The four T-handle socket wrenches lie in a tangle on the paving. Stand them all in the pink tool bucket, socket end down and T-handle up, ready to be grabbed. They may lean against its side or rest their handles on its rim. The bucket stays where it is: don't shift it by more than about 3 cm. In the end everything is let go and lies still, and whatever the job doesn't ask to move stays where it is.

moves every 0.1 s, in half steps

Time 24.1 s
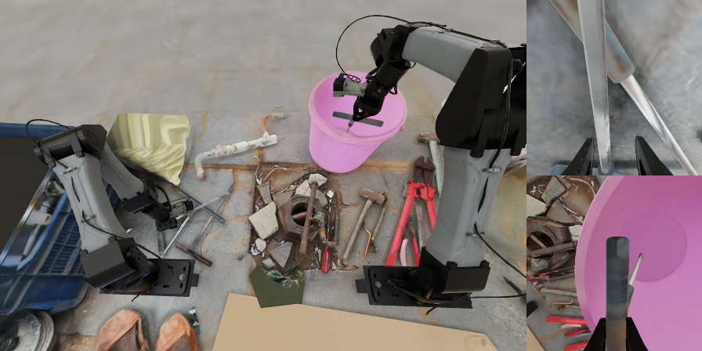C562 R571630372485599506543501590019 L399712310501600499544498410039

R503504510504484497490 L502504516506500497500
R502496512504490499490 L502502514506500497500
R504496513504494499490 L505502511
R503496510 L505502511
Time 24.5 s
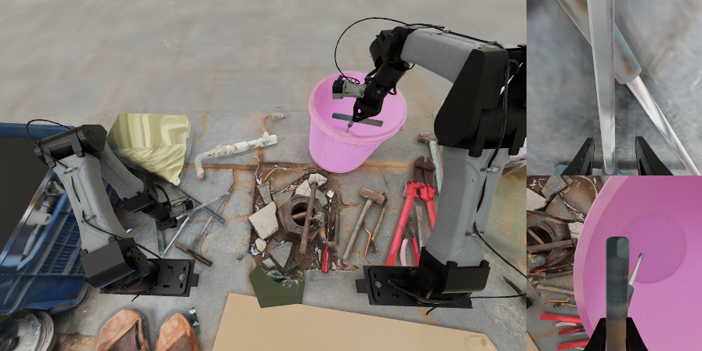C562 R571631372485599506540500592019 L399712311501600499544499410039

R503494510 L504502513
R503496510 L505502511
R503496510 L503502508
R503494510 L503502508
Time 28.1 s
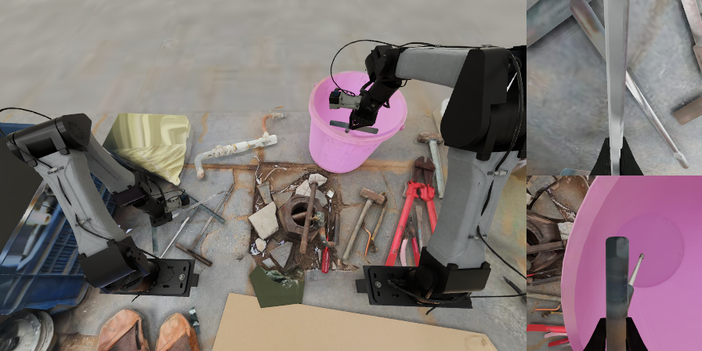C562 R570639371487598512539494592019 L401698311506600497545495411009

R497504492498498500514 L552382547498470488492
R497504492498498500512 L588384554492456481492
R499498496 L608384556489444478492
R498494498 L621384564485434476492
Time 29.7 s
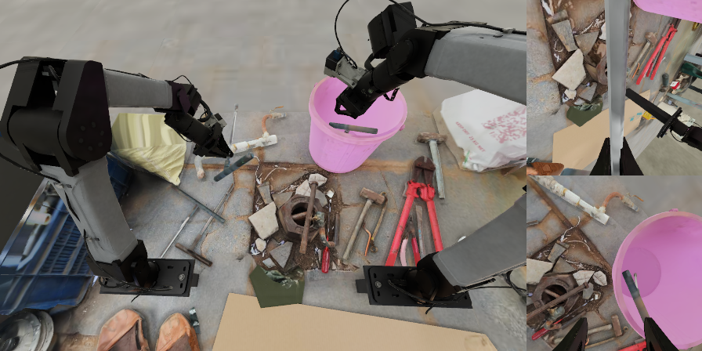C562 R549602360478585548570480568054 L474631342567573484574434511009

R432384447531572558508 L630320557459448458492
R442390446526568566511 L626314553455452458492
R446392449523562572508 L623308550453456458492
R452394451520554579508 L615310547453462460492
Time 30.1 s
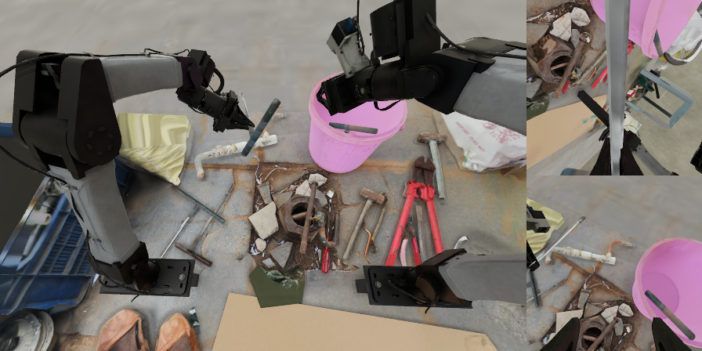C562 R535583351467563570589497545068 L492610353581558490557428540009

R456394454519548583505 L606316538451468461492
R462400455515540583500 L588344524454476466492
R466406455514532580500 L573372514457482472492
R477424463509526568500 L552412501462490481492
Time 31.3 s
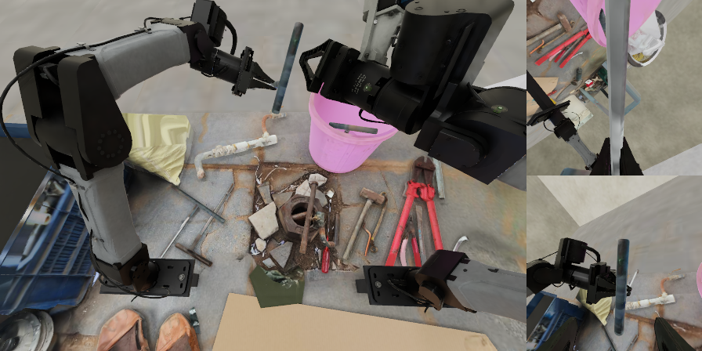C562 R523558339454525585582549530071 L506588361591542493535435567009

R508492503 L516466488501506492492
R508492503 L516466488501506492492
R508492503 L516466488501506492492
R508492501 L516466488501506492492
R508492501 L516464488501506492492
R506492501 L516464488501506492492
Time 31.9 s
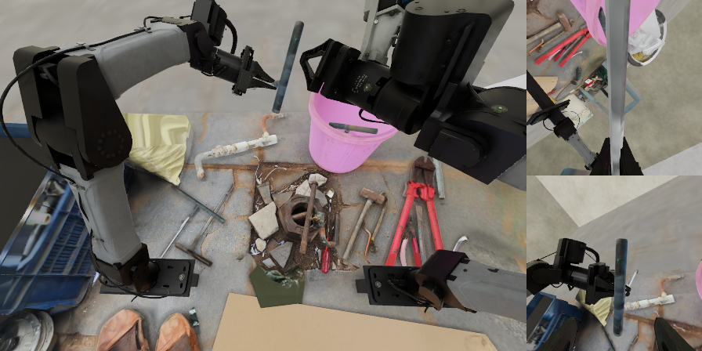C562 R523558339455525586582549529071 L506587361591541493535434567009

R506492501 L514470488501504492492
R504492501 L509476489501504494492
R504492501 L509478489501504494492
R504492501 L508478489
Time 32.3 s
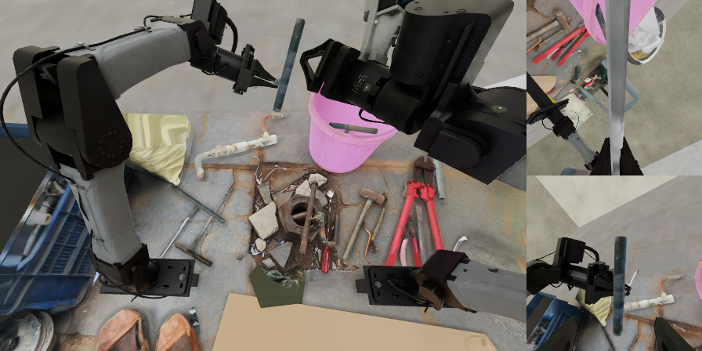C562 R523558339455525586582550529071 L507586361591540493534434567009

R506492501 L508480489
R504492501 L508480489
R504492501 L508480489
R504492501 L508480489
R504492501 L508480489
R504492501 L508480489
R504492501 L507480491
R504492501 L505482493
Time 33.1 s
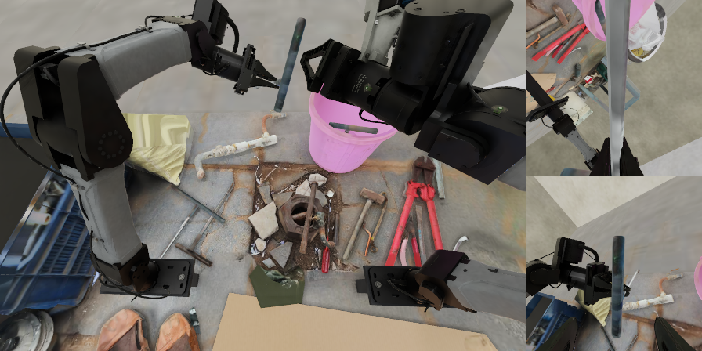C562 R523559339456525586582550528071 L508585360592539491535434567009

R502492500 L503484496
R502492500 L500486498
R502492500 L500486498
R500492500 L500486498
R497494508 L500486498
R494496513 L500486498
R485504534496500499500 L500486498
R475510555492500499500 L500486498
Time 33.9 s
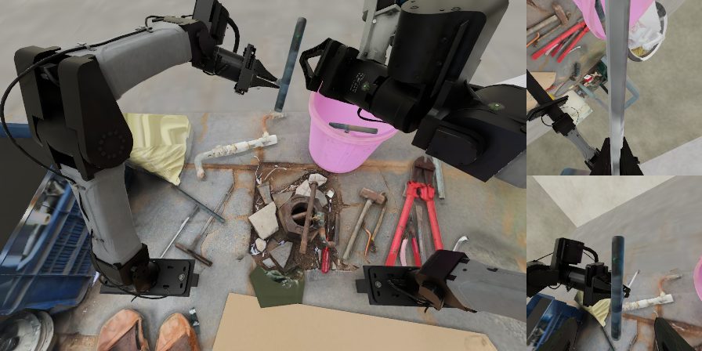C562 R522559341456526586583549527071 L508585360592539491534434567009

R464516572492500499500 L500486498
R465522580492500499500 L500486498
R466520576 L500486500
R466514572498498502500 L500486500
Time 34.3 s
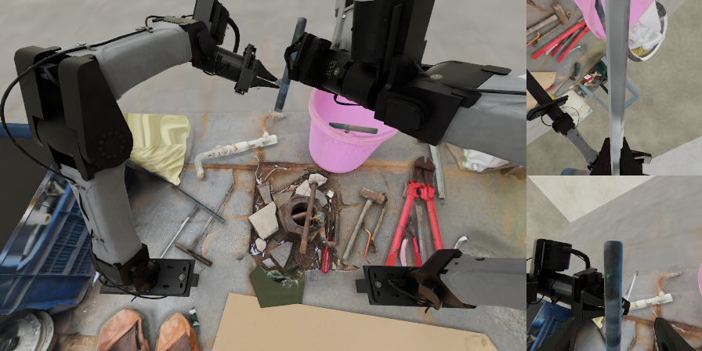C562 R517564352458532585584549524071 L508585360592539491534434567009

R472506559 L500486500
R477504551 L500486500
R485500538 L500486500
R490498531 L500486500
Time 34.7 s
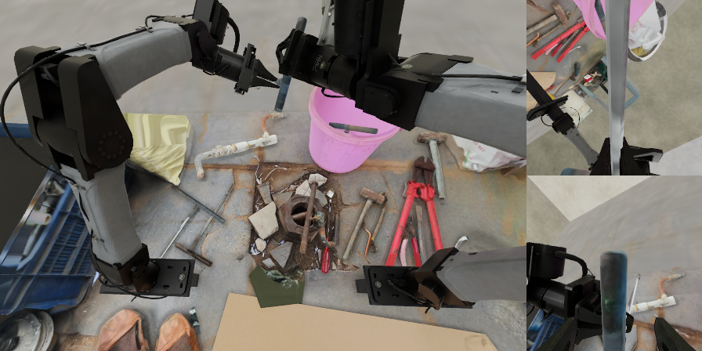C562 R514566358458533585584549523071 L508585360592539491534434567009

R493496523 L498488500
R495492520 L498490498
R496494518 L498492498
R496494516 L498492498
R498494516 L498492498
R498494516 L498492498
R498496516 L498492498
R498494516 L498492498
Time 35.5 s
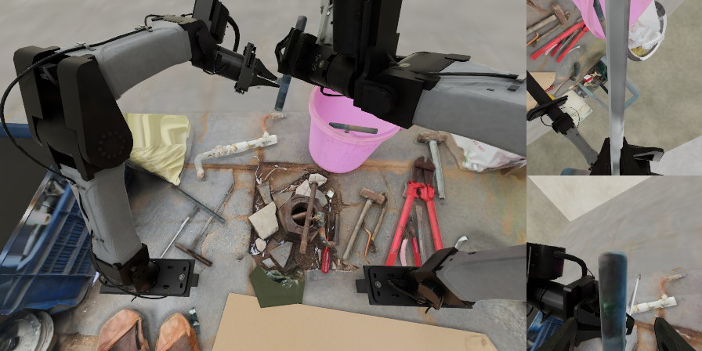C562 R513566358457532585584549524071 L508585360592538491534434566009

R498494516 L498492498
R498494516 L498496498
R498494516
R498494516
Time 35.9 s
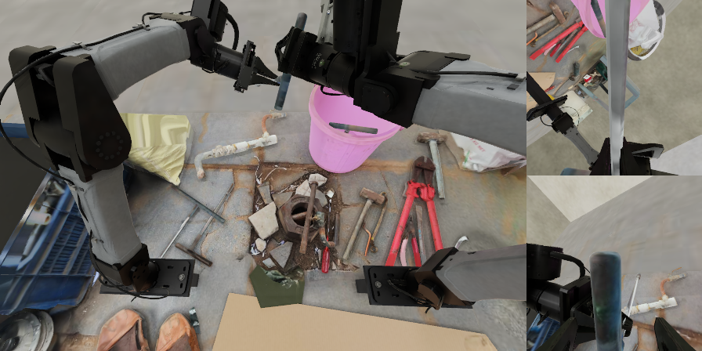C562 R513566359457532585584549524071 L508583359592538491534433566009

R496498514
R497500508
R497502504
hold
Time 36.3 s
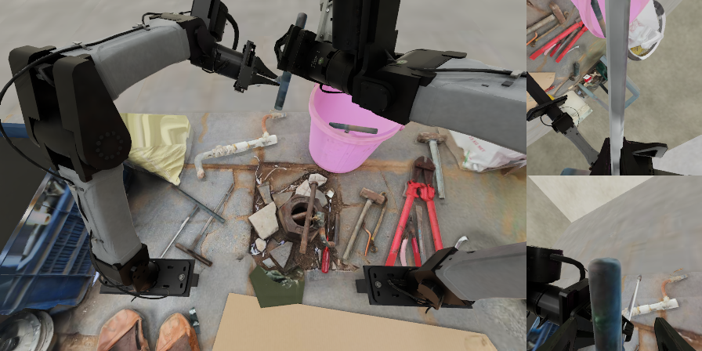C562 R513566360457531585583550524071 L508583359592538491534433566009

hold
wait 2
R500500502500500500460
R500500502500500500460
R500498502500500500460
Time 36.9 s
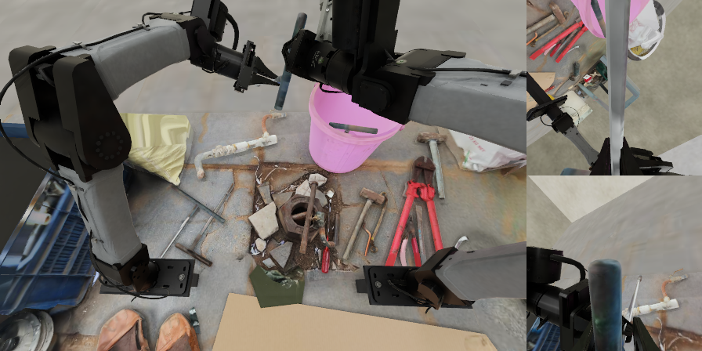C562 R513565360456531584583550525027 L508583359592538491534433566009

R500500500500500500468
R504502503500502498480
R508504503500504498483
R508504503500504498483
R508504503500504498483
R508504503 L500502500500500500536
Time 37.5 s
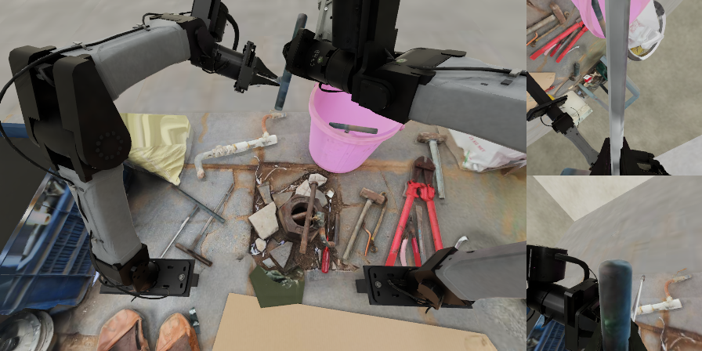C562 R512565360455531584582550526018 L508583359592538491534433566015

R508504503 L500500500500500500536
R506502501 L500504502500500502522
R506496499 L499516506497498506500
R504494497 L499524510497496508500
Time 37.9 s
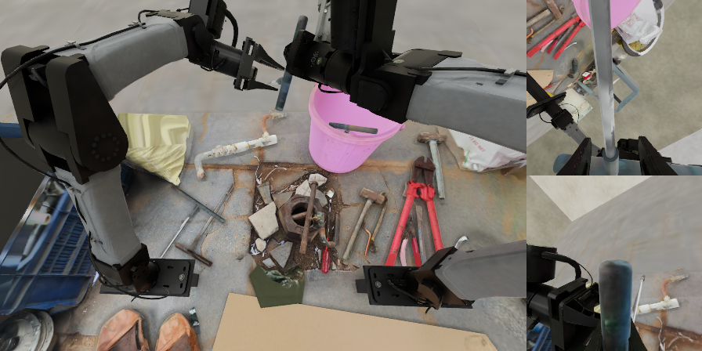C562 R512566361456532584583550524018 L508580358593536490533431565044

R503494496 L499524510497496508500
R503494496 L494522511497496508500
R503494496 L488520513497496508500
R503494496 L472516514499496508500
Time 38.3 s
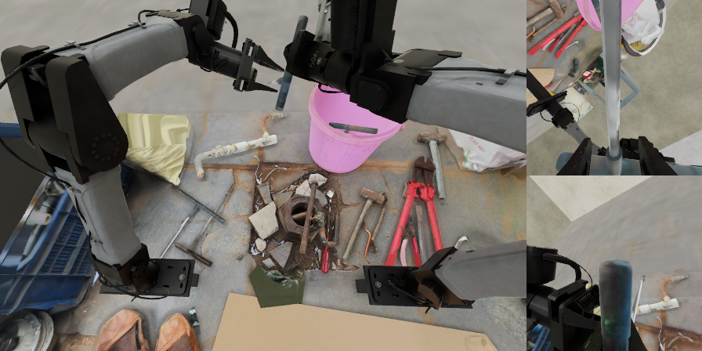C562 R513566361456532584583550524018 L508581357592536489534433566044

R503494496 L457510519501496508500
R503494496 L430518525505492511500
R503494496 L416528527508492515500
R510492499500502500490 L407564518507490525500
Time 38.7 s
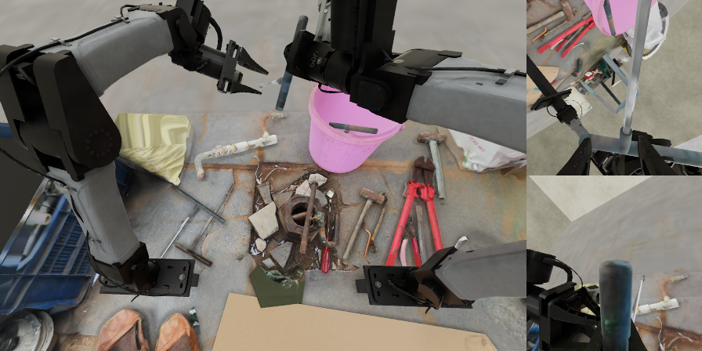C562 R513566361456532584583550524018 L497582358591539490535437569044

R518490502498504500490 L405590514510490532500
R545482514494512499490 L401628503508490543500
R567468525494516499490 L396658494501490553500
R602442536494526503490 L393676488498490558500
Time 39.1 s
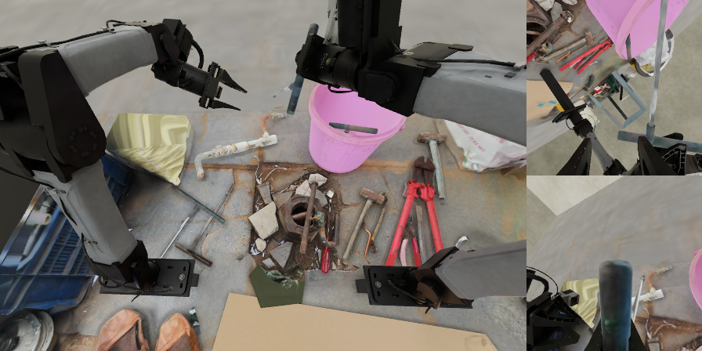C562 R522571363464542584587546514018 L483597356585553495541441570044

R624418540495532505490 L389678486498492560500
R641412532495536507490 L385674485498492560505
R650410522495536507490 L379670482498494560505
R657414506495536507490 L376670478494494562500
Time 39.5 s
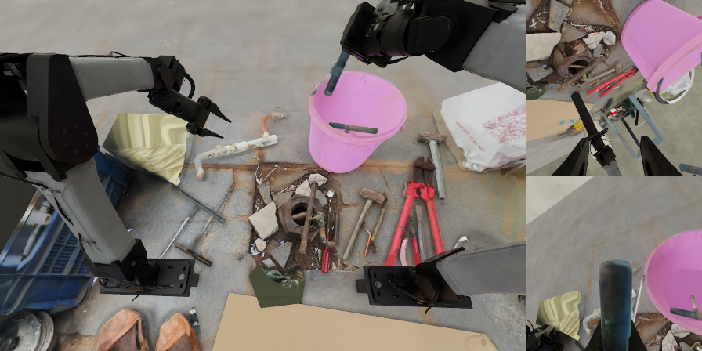C562 R548566369485552584589544489018 L468620353571571499550451571048

R656414496497536510490 L375672472492494563500
R645418487499534510490 L371678467488494563500
R636424481499532510490 L368686459484492562500
R608434478501526508490 L365692452480490564500
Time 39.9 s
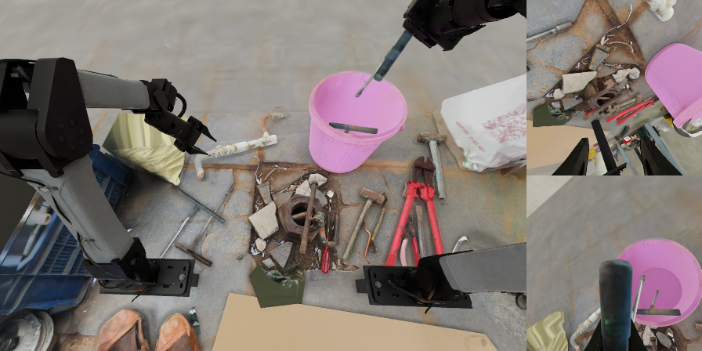C562 R576559368504559580584542465018 L452640352552585505557461572048

R583440481503520508490 L364694442476490563500
R546452486505512507490 L363690438474490563500
R525458491507506507490 L359684433474488561500
R505468495507502507490 L362674428476488559500
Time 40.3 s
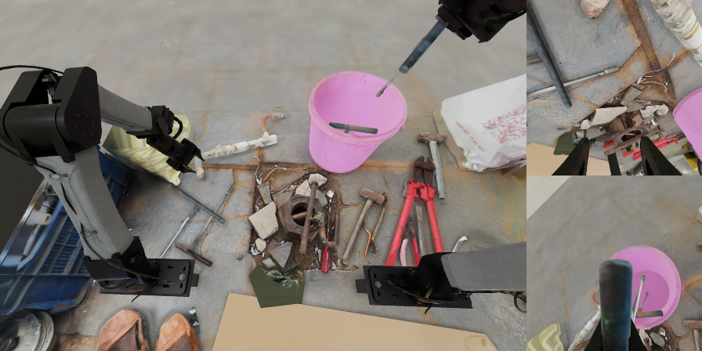C562 R586556366511560579580542457018 L437660349533594506559474577048

R497470496505500507490 L369664420474488557500
R493470495507498505490 L387640421475490551500
R492470497507498505490 L403622423474492545500
R492474499507498505490 L426592432477494537500
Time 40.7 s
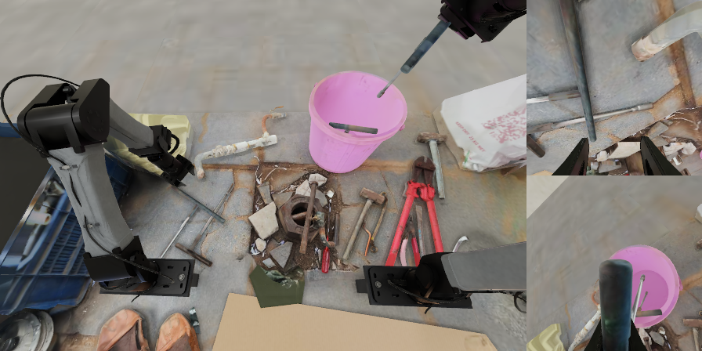C562 R586556366511561579580542456018 L421679344513599505557488581048

R492474499507498505490 L444572438478496529500
R492474499507498505490 L459556444479498523500
R492474499507498505490 L466548449480498518500
R492474499507498505490 L472546450480498516500
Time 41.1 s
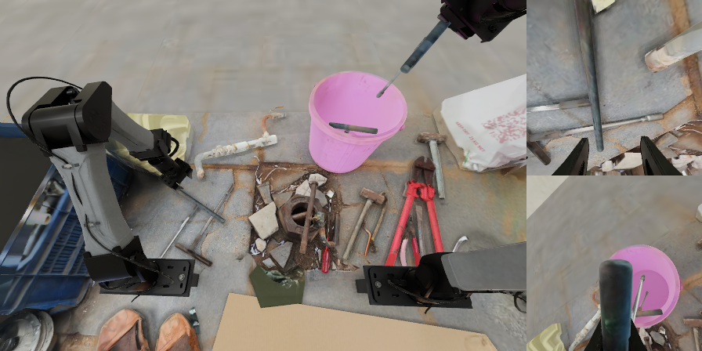C562 R586556366510561579579543457018 L418682343508600504557492581048

R494474499507498505490 L474544452482498516500
R496478497506498503490 L476544452482498516500
R496484497 L476544451482498514500
R499488496 L476544449480498514500
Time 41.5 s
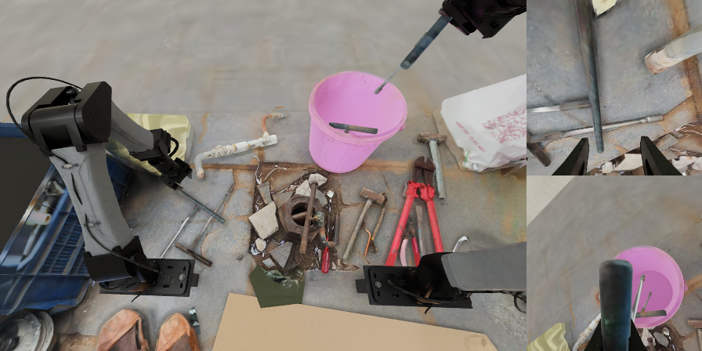C562 R585554366509560580579544458018 L418682343508600505557492581048

R501490496 L478544449480498514500
R501490496 L478544451480498514500
R501490496 L478544451480498514500
R501490496 L478544451480498514500
R501490496 L478544451480498514500
R501490496 L478544451480498514500
R501492496 L479536459482498512500
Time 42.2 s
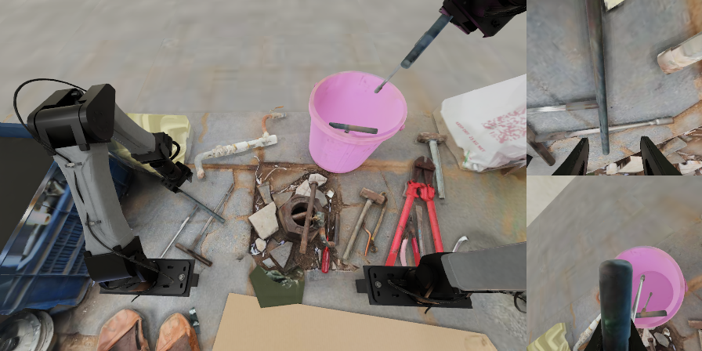C562 R585553366509559580579545458018 L417685339506600500557497582048

R501494496 L481522473489498511500
R500496498 L487510488495498507500
L491506495
L493506493
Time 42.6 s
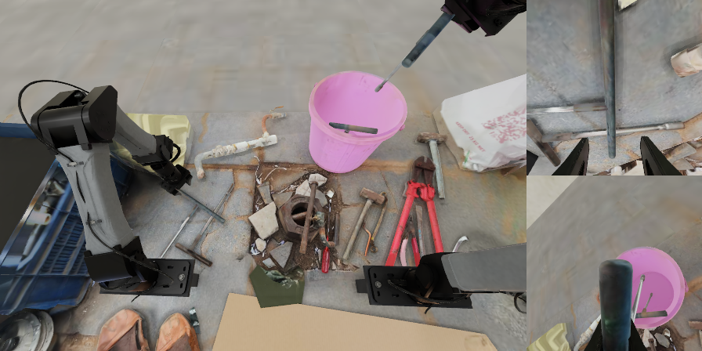C562 R585552366509559581579545459018 L416686338503600498557500582048

L495506493
L495506493
L495506493
L495506493
L495506493
L495506495
L496504497
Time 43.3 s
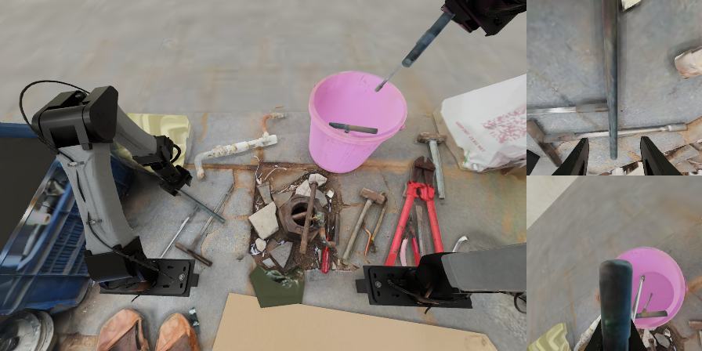C562 R585552366509559581579545459018 L415687337502600497557501582048

hold
hold
hold
R504506503500502502490 L500508500
R505512505497504504490 L500514500
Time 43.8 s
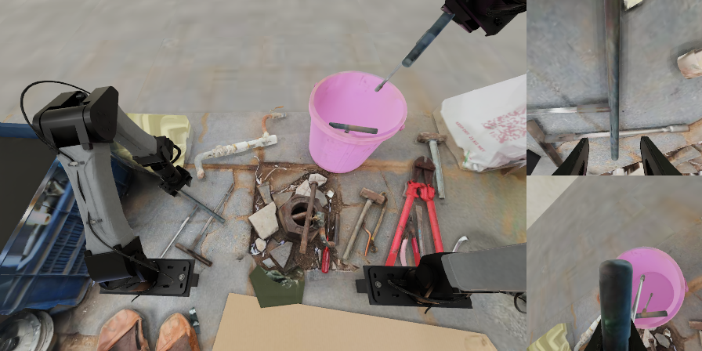C562 R585552366509559581579545459018 L415688336502600496557502582048

R517534512495510509490 L500534498
R523554521492516515490 L502550502
R538592535487524524490 L502566502
R546634546478532531490 L502570498502498500500
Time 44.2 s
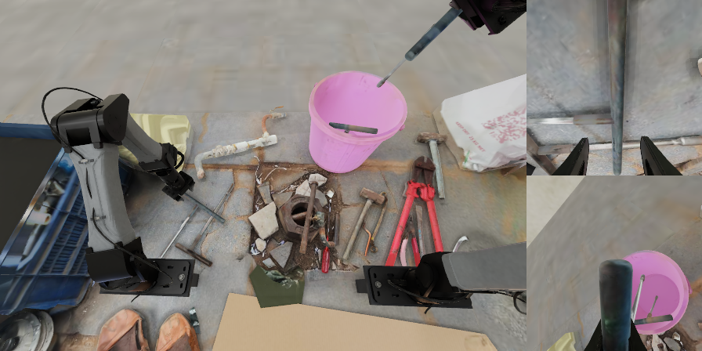C562 R590553368512557581571552453018 L416697335502600495557503582048

R554680549469536538490 L502564500
R556698548468540542490 L504556503
R555696541472542545490 L503548508
R554688533474544545490 L503542508
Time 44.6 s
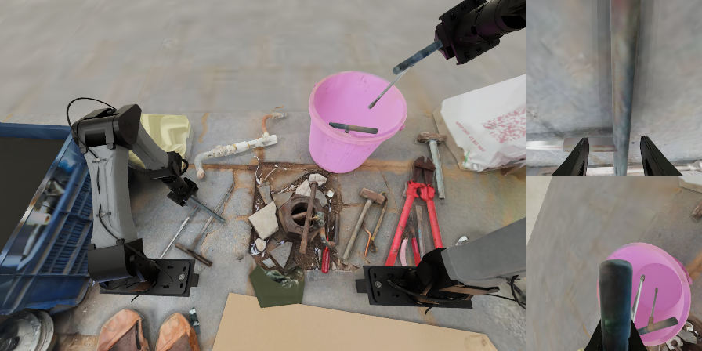C562 R601576376516568572548558434018 L416707334502600495557503582048

R553688525476546545490 L503536508
R554692519478546546490 L503530508
R552696505478546546490 L503522508
R551698493478546546490 L503518508
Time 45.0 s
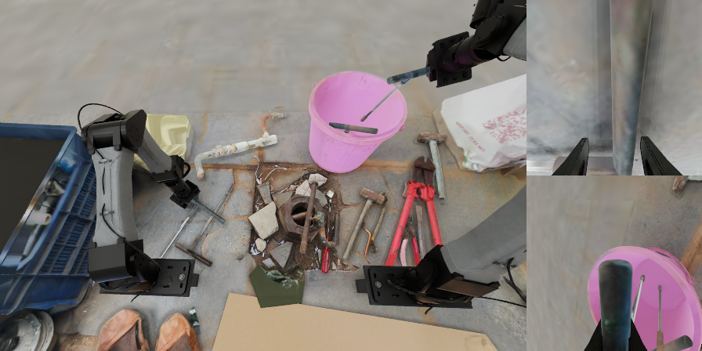C562 R612599381517575564519561423018 L416712334502600495557503582048

R543692477478544546490 L503512508
R537686466476542543490 L503508508
R523664461477534539490 L503504508
R513644459477528533490 L503502510
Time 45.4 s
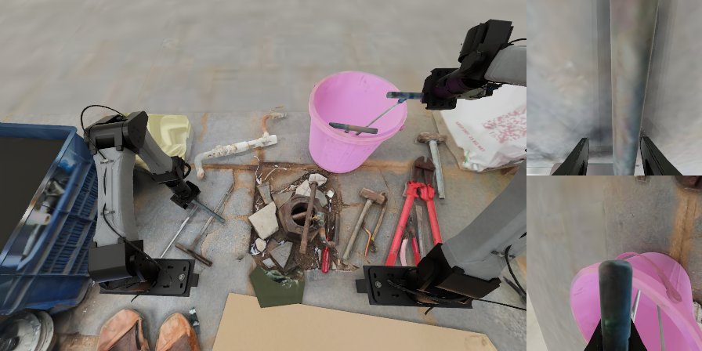C562 R620618380516581556493557418018 L416713334502600495557503582048

R501612464482518526490 L503502510
R494590469485512520490 L503502508
R487572472486506514490 L503502506
R487566474487502510490 L503500506
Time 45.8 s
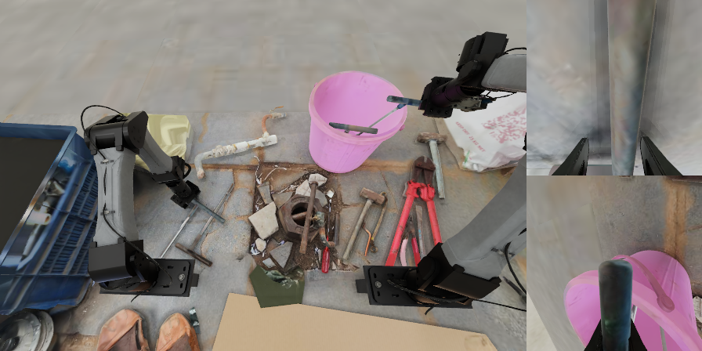C562 R622624378514584553482555418018 L416713334502600495557503582048

R487564474487502508490 L503500506
R487564474487500508490 L503500506
R487564474485500508490 L503500506
R487564474485500508490 L503500506
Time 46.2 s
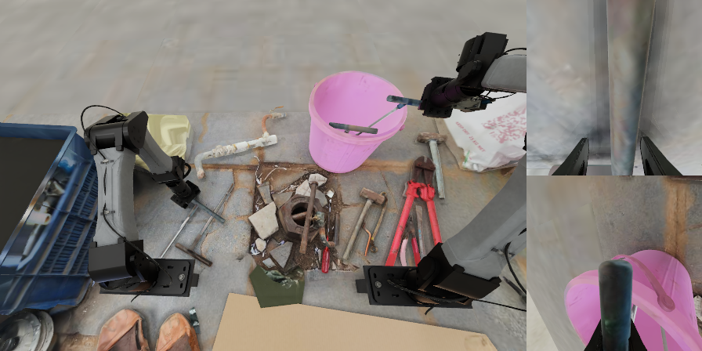C562 R622625378514584553481555419018 L416713334502600495556503583048

R487562474485500508490 L503500504
R487562474485500508490
R487562474485500508490
R487562474485500506490
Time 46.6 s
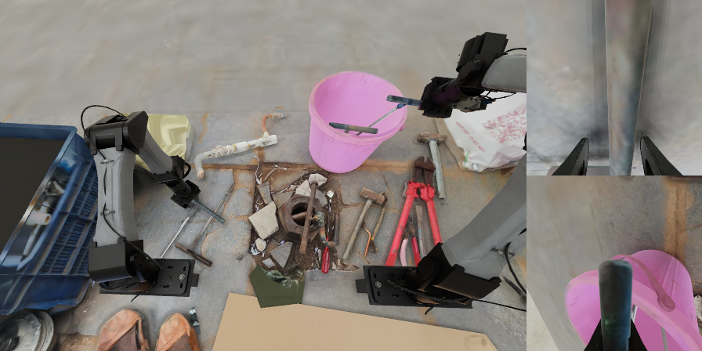C562 R622625378514584553481555419018 L416714335502600496556502583048

R487562474485498506490
R489556476487498506490
R488546480489498505490
R490542481491498505490
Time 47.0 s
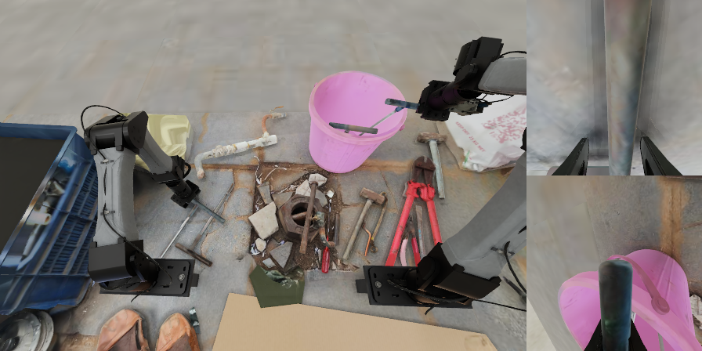C562 R621627377513585551480553417018 L416714335502600496556502583048

R490542481491500505490
R490540481491500505490
R492538485491500505490
R492536485492498503490
R492536485492498503490
R492536485492498503490
R492536485492498503490
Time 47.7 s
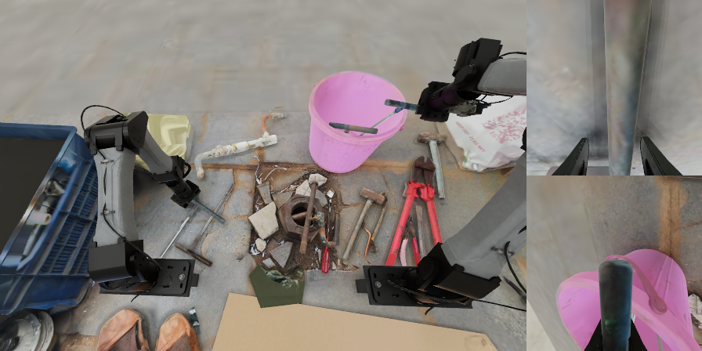C562 R621628377512585551480552417018 L416714335502600496556502583048

R492536485492498503490
R494534485492498503490
R495524491
R497510496
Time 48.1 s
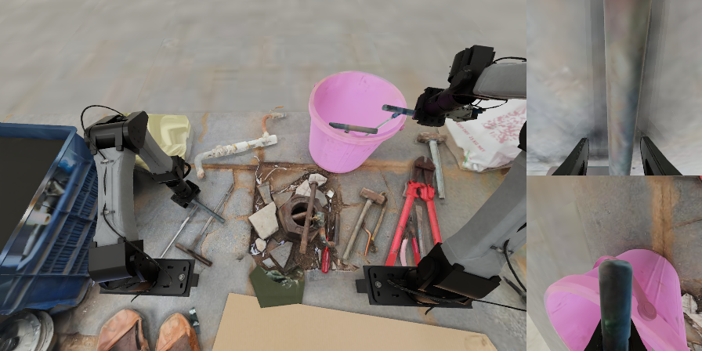C562 R620632375511587548479549415018 L416714335502600496556502583048

hold
hold
hold
R498504498 L500500500500500500460
R499508496 L500500500500500500460
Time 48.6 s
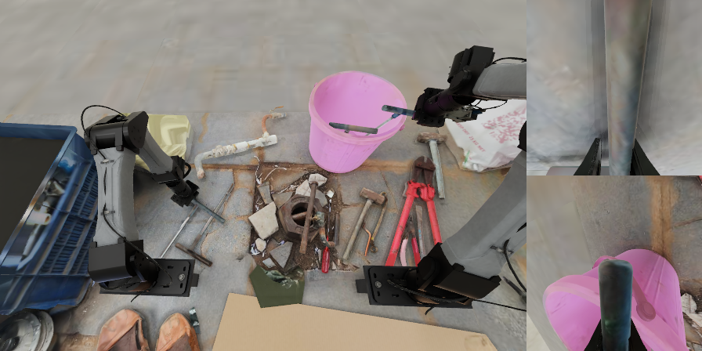C562 R620633375511587547479549415018 L416714335502600496556502583021

R499518494 L500500500500500500475
R499526492502500498490 L498500498500500502483
R497532490 L498500498500500502483
R498536486498500498490 L498500498500500502483
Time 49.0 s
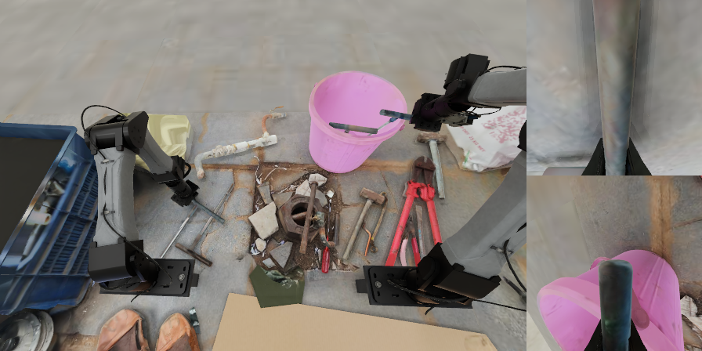C562 R620636374511587549479550416018 L416714335502600497556502583017

R499530490 L498498498
R501524494 L498496498
R502516498 L499484496
R502512500 L499474496
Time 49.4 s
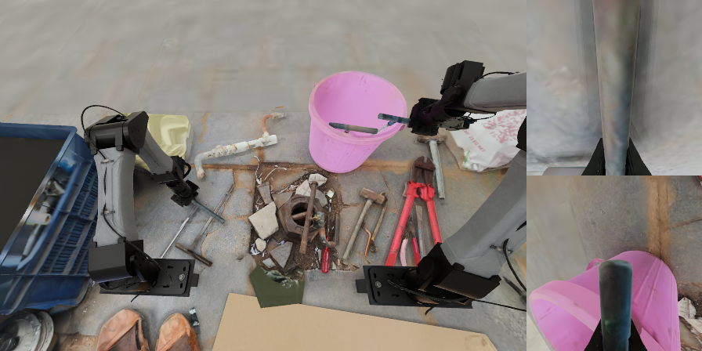C562 R619639373511587549479550416018 L416714335502600497556502583017

R502512498 L499448496
R502510498 L498422502
R501510496 L501390522510500499490
R501510496 L504370543516502498490
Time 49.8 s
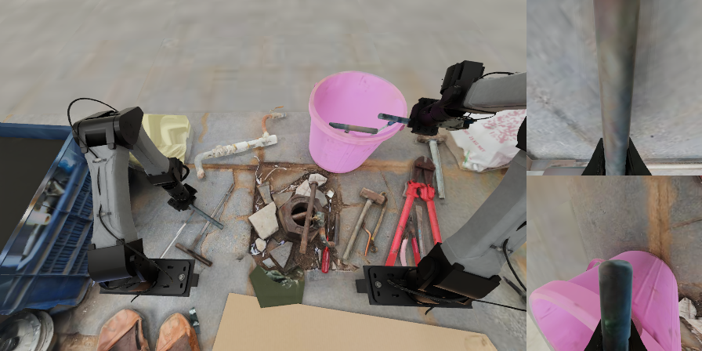C562 R620639373511587549479550416018 L417705327502600492556506583017

R501510496498500498515 L523358553521504491490
R501510496498500498515 L543356554524504485490
R501510496498500498513 L571352562527508475490
R499512494 L588348566530508470490
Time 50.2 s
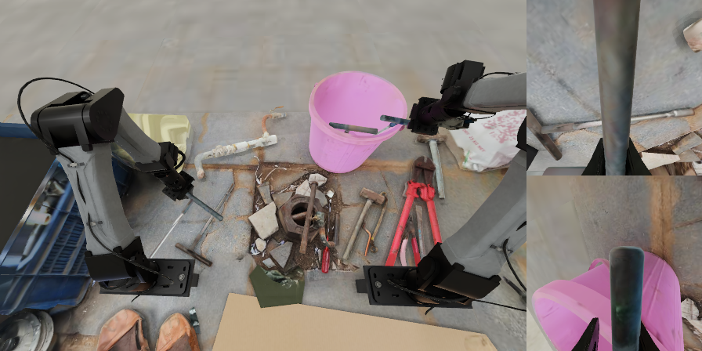C562 R620639374511586550479551417032 L423684332506600500559496580017

R499510490 L602342572535510464490
R497508490 L608338573537510461490
R496496483 L612336567538510459490
R495480477 L615332561536510456490
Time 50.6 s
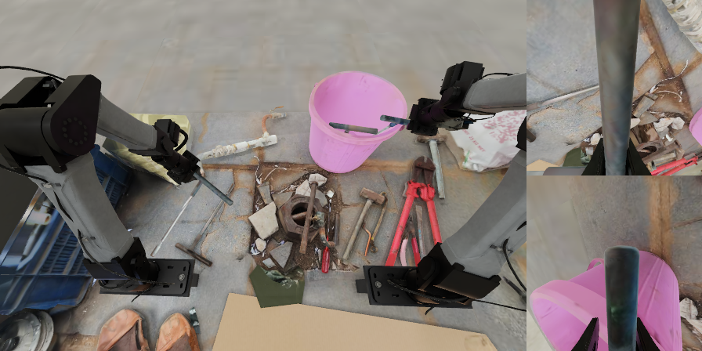C562 R619640373511586549479550416032 L438661341522596516562474574017

R484454470497494496500 L616330553536512454490
R474424466499490492500 L614326551538514453490
R451392471502476484508 L614322551541516451490
R433380471503466478508 L617316548543518451490
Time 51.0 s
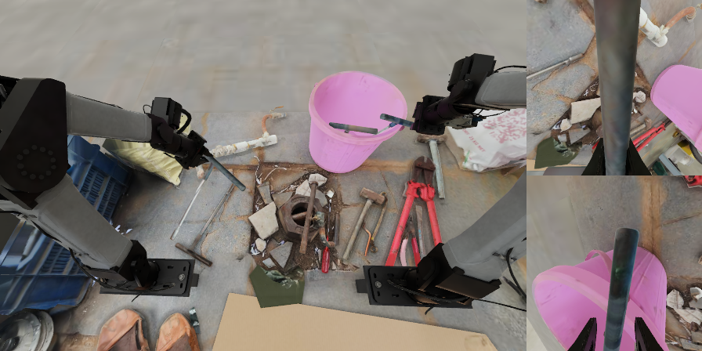C562 R615630367509587548485549414037 L454640347540587528561452563017

R407376468502452470511 L619308548545520449490
R396376464501444464508 L620296554549522448490
R392376460501438458512 L618288552554526444490
R392376460504436456509 L617284544556528445490
